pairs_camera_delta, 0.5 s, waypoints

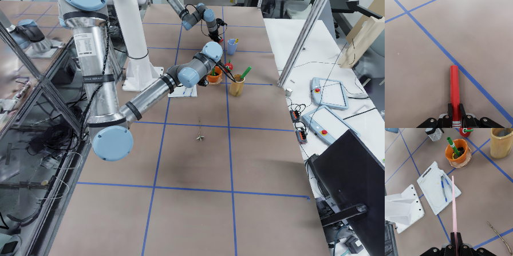R 12 -246 1057, -22 15 96, 73 68 6, 7. L 211 -741 1720, 29 27 92, 73 56 -39, 16. Camera 1006, 0 -57 -82

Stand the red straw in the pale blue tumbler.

R: position x=+0 y=+0 z=+0 grip=-7 | L: position x=-4 y=-35 z=-77 rotation rx=+0.0 ry=+0.2 rz=+0.5 grip=-16
